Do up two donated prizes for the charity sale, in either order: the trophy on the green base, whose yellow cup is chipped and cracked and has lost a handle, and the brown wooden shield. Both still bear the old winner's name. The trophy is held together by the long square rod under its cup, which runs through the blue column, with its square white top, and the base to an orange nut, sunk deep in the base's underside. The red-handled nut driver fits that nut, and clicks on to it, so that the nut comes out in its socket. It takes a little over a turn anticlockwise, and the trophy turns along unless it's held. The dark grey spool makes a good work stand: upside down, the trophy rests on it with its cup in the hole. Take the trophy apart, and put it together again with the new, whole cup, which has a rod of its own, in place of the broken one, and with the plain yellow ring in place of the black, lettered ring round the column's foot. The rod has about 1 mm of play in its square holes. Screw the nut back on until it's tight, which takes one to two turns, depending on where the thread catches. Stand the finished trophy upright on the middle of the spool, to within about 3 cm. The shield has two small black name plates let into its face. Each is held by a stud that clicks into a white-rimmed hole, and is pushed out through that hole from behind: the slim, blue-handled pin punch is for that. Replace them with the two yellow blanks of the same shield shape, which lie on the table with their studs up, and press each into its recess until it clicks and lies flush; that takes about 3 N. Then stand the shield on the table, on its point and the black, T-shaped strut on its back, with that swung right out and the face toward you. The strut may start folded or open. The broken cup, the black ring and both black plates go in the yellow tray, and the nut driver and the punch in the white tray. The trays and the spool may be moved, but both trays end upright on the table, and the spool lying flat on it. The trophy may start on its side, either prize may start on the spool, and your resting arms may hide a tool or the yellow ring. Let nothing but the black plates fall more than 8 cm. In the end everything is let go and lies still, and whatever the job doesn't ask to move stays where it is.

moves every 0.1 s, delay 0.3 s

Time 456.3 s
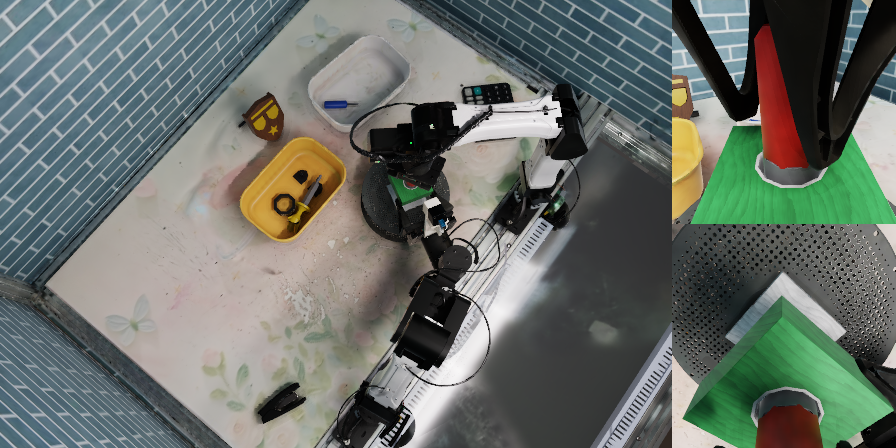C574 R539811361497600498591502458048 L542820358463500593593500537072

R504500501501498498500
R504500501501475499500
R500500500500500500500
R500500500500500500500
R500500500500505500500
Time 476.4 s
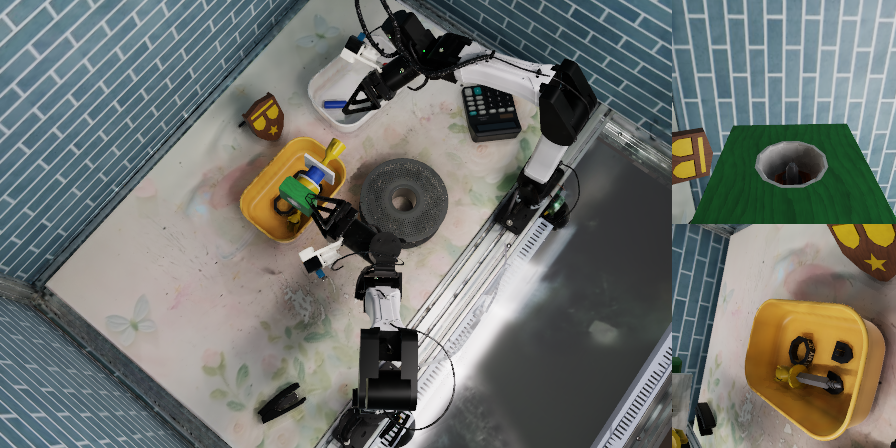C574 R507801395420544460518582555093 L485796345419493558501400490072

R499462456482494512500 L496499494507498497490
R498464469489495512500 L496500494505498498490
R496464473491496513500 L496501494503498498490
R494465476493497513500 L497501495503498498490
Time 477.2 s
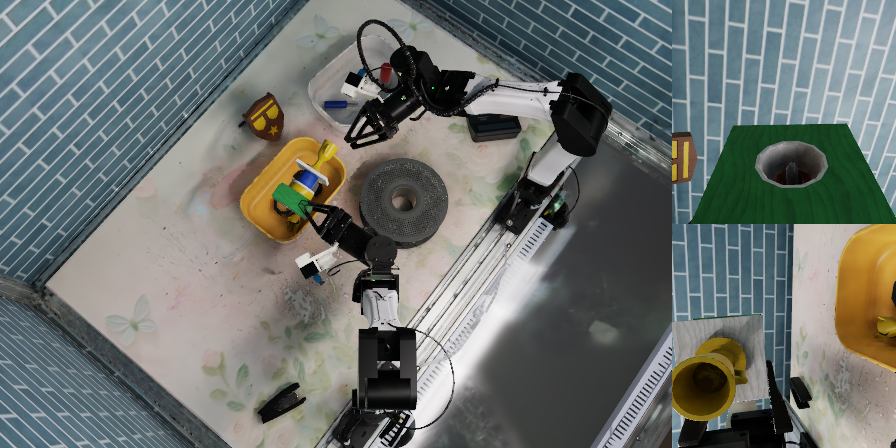C574 R507797373421525443515596522093 L483796343417493555497402482072

R495472487501499512500 L500497499
R495473489501499512500 L500497499
R494474491502500512500 L500497499
R493476492502501511500 L500497499
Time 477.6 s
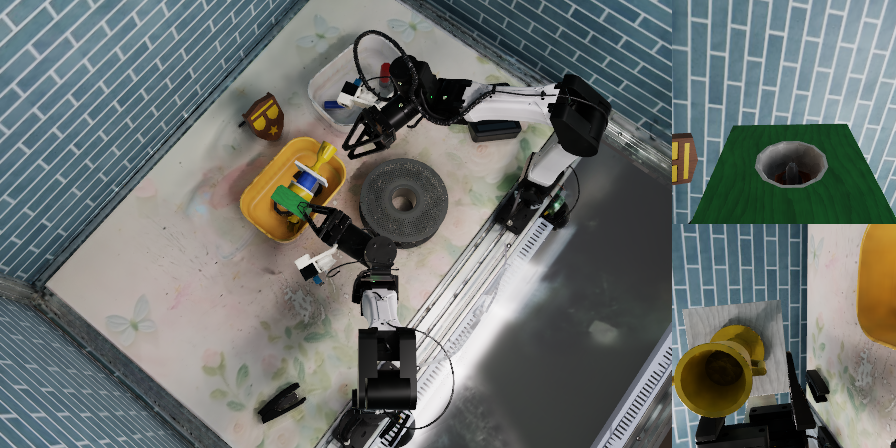C574 R506796368422521441513598517093 L483797343417493555496402481072

R492477492502501511500 L500498500
R493478495503501511500
R495480498503501510500
R496482500503501509500
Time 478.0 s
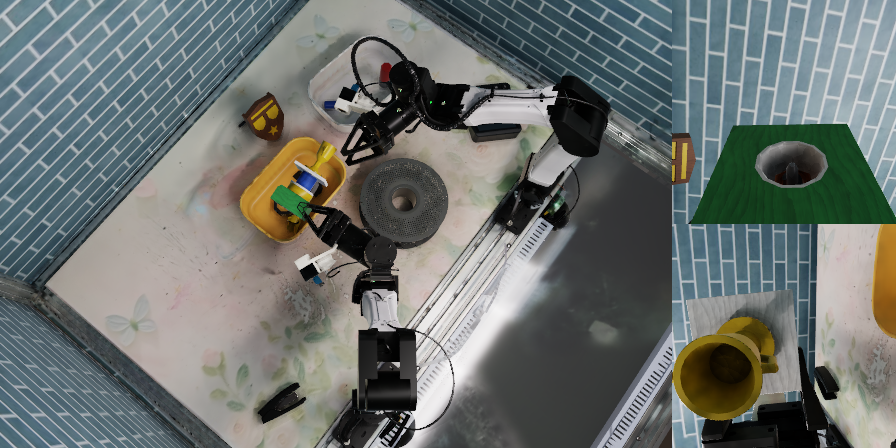C574 R505794365423519439511598516093 L483796342417492555496402480072

R496483500503501509500
R496483500504501509500
R496483500504501509500
R497484500503501508500
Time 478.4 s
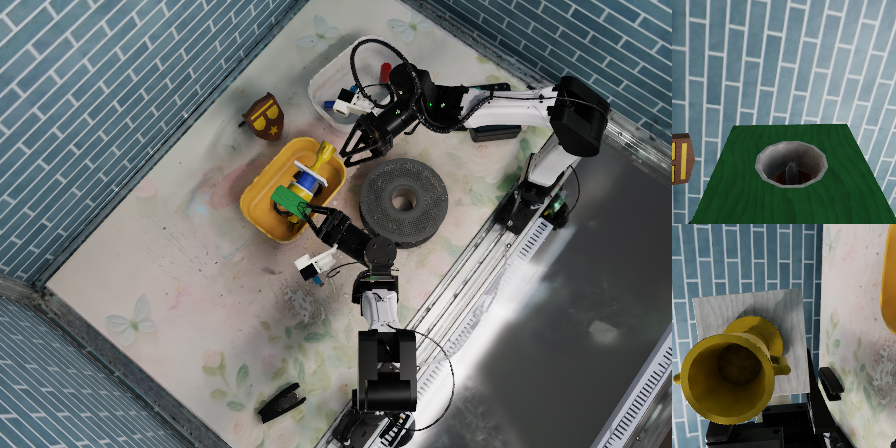C574 R504793365422518440510598515093 L483796342417493555496402480072

R498486500503501507500
R499489500502500506500
R500491500501500504500
R501494500
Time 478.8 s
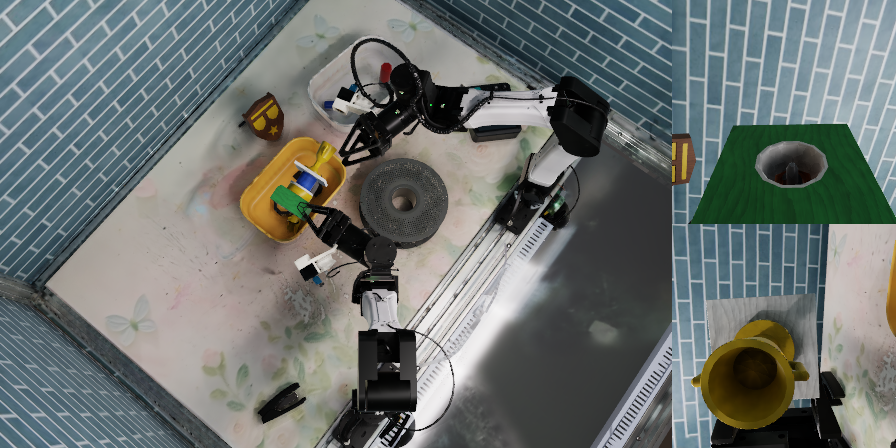C574 R503791365421515441506598517093 L483796342417493555496402481072

R501496500
R502498500
R502498499
hold
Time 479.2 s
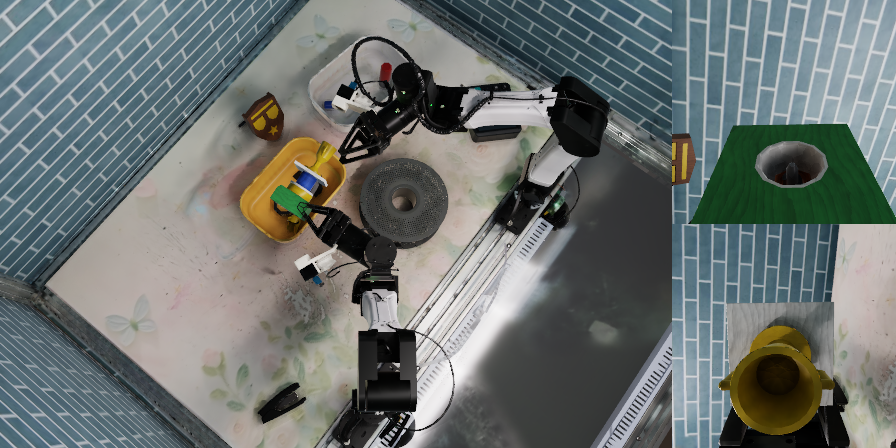C574 R503790365420513441503598518093 L483796342417493555496402481072

hold
R500502500
R500502500
R500502500
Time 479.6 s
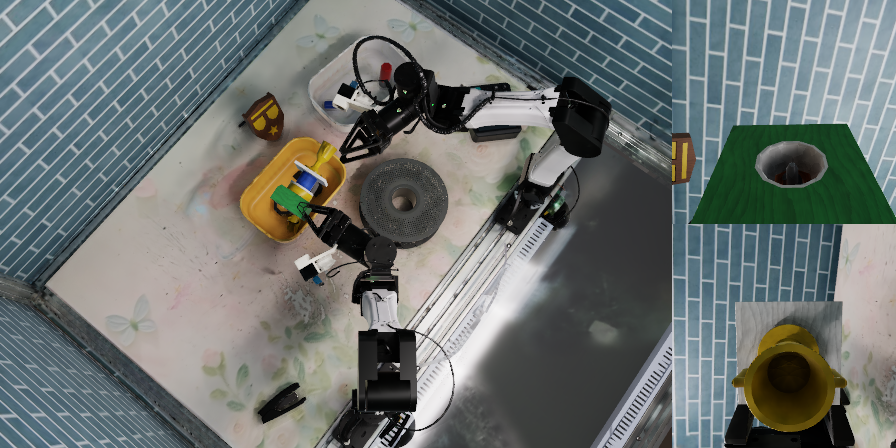C574 R503788365420513441502598518093 L483796342417493555496402481072

R500502500
R500503500
R500502500
R500502500
R500502500
R500502500
R500502500
R493505496500501498500
R486508491500503497500
R480509487500503497500
R475509487500503498500
R472505491500503500500
R472498493501504502500
R477492496501504504500
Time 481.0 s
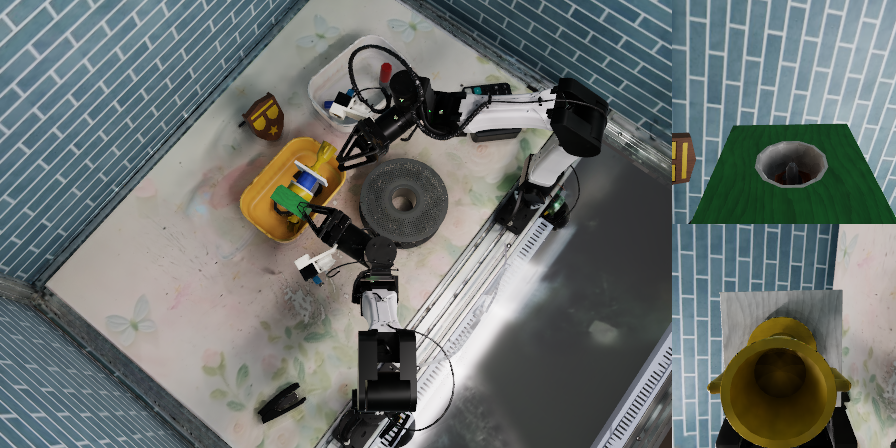C574 R501791360421515440505598518093 L483796342417493555496402481072

R479490497502503505500
R481490498501503505500
R481491498501502504500
R483493498501502504500
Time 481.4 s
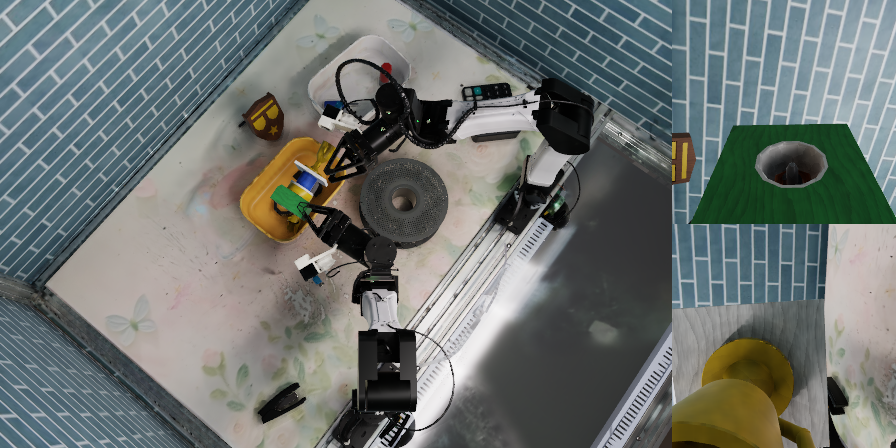C574 R496794356422517440508598517093 L483796342417493555496402481072

R484492499501502504500
R484492498501502504500
R484492497501502504500
R485491498501502505500
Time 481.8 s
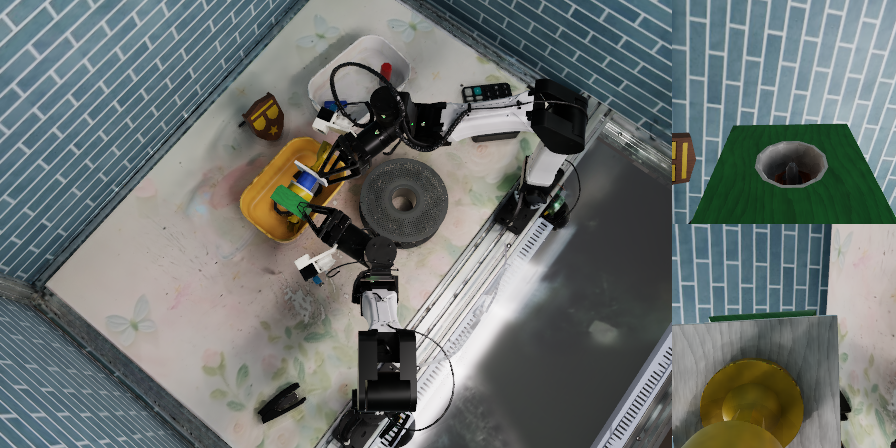C574 R493794355421517440508598517093 L483796342417493555496402481072

R487492500501502505500
R489491502501502504500
R490491503502502504500
R490491502502502504500
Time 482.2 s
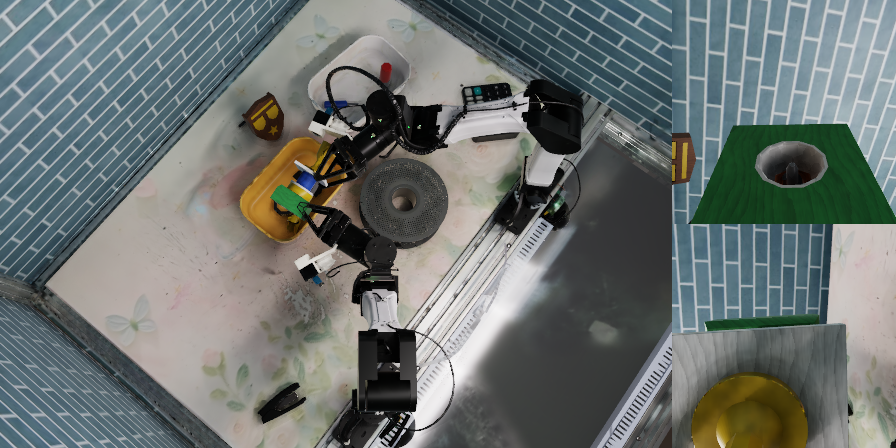C574 R491795353421517440508598517093 L483796342417493555496402481072

R491492502501502504500
R493494501501501503500
R496497501501501502460
R497497501501500502460
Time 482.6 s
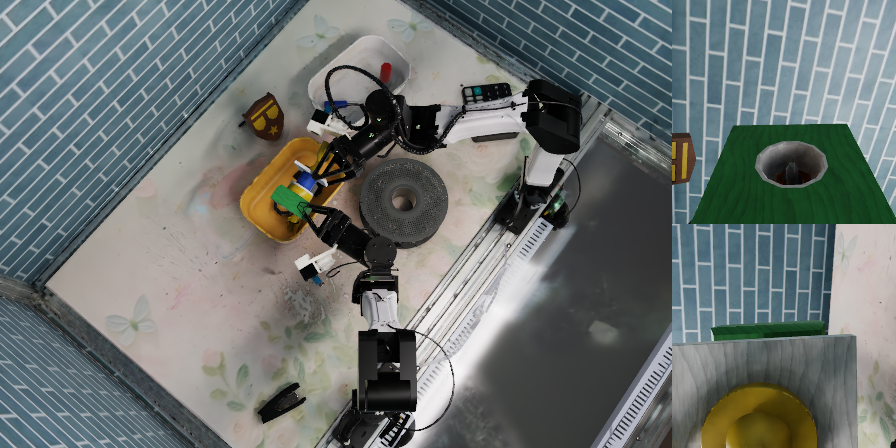C574 R490793354420515441506598517093 L483796342417493555496402481072

R499498500501500501460
R499500500500500501460
R500500500500500501460
R500500500500500501460
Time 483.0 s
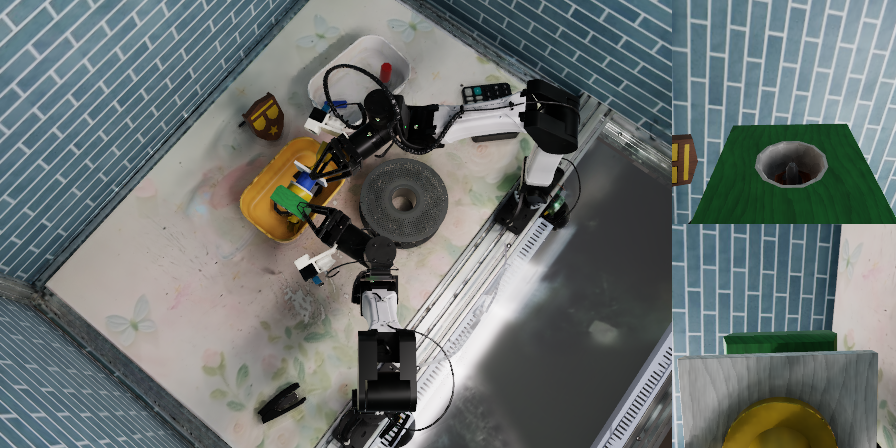C574 R489793354420515442505598518069 L483796342417493555496402482072

hold
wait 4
L501499500501500500520
L501499500501500500520
L500499500501500500518
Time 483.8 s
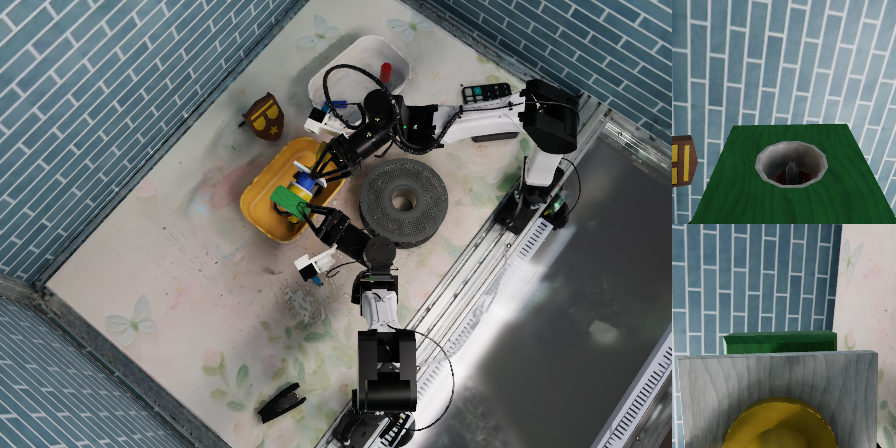C574 R489793354420514442505598518069 L482796342417493555496402482072

R502497499 L500505500
R502498499 L500505500497499500500
R502498499 L500505500497500500500
R502498500 L500505500497500500500
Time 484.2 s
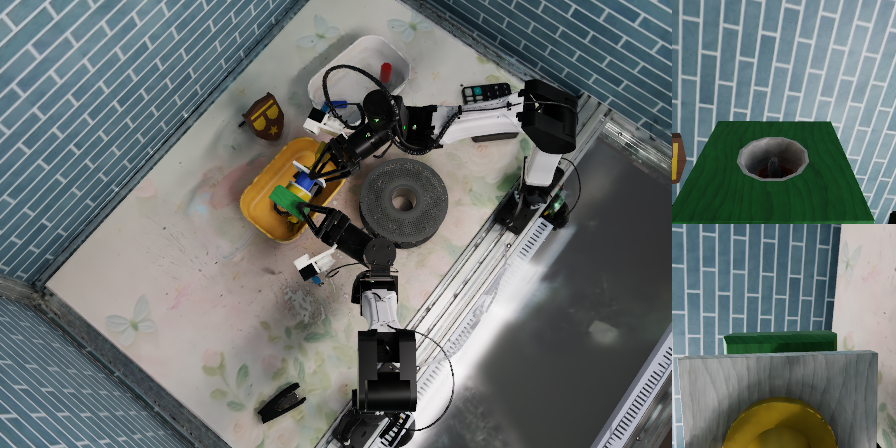C574 R488793354420514442505598518069 L482795342417491554496403478090

R502498499 L500505500497500500500
R502498499 L507507493496498500500
R501498500 L514508486496497500500
R501496500 L525508480495498500500
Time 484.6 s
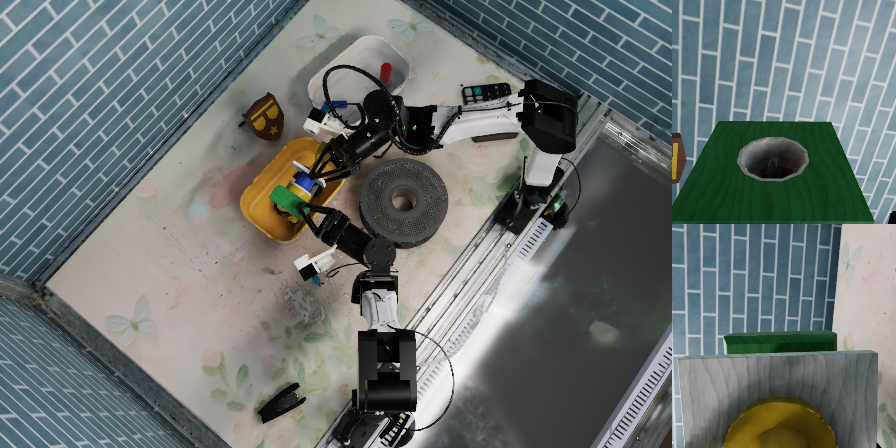C574 R488793354420514442505598518069 L482795342417491554496403478090

R501496500 L531508474495498501500
R501496500 L527493472496499501500
R501496500 L521480474498500501500
R501496500 L514474477498500501500
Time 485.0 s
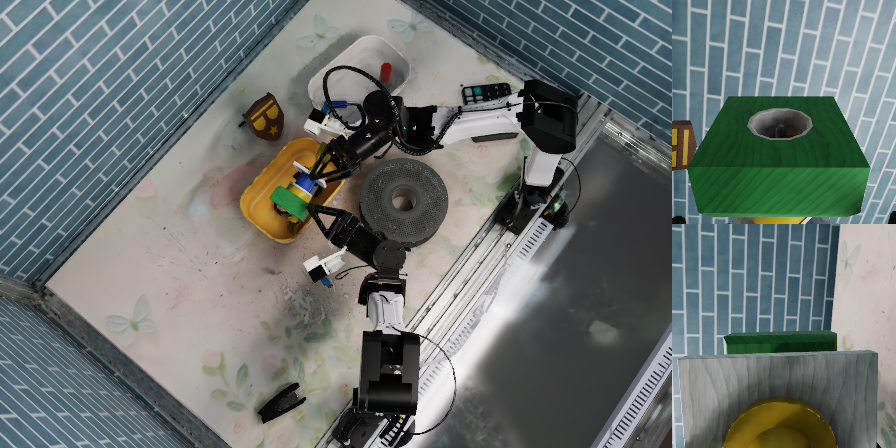C574 R488794354420515442505598518069 L489796341418492556495402480090

R501501501502502494490 L513477476495503502500
R501506502504505489490 L515482476492506503500
R500503502504505490490 L511492482491505503500
R501500500508507489490 L508499484490505503500
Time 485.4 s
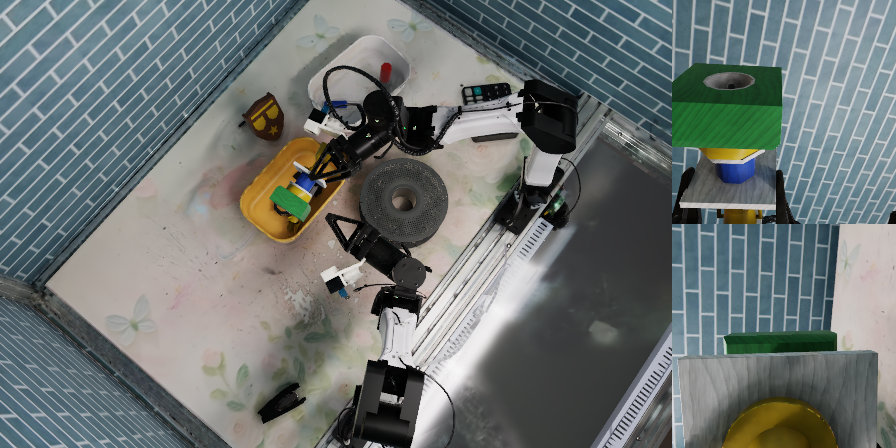C574 R489795354420516442507598518069 L498785334420490559493404473090

R503498498512508487490 L508507488487505504500
R510500496517508485490 L508509490488506504500
R516502495520507484490 L506509491491505504500
R523507497521506483490 L504514497491504504500
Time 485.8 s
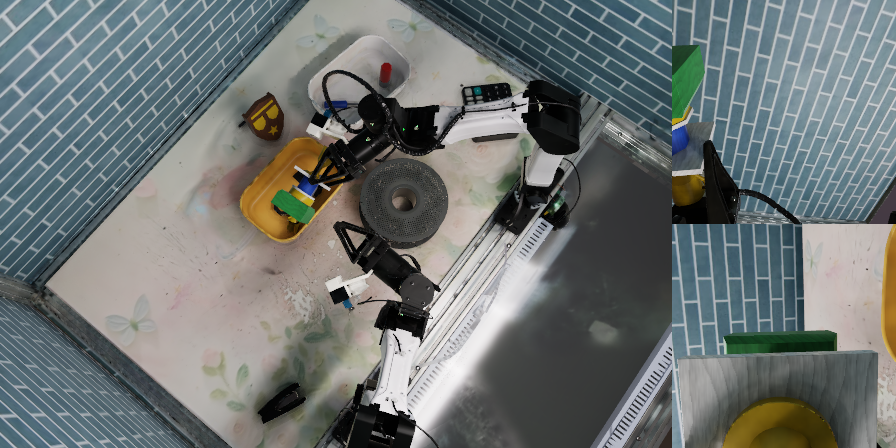C574 R490799353420531448522595523069 L502777328424490564491404474090

R527511499522505482490 L504517501491503504500
R531513502523503481490 L503517502492502503500
R534512504523502482490 L503515501493502503500
R538509506523501483490 L502514500494502502500
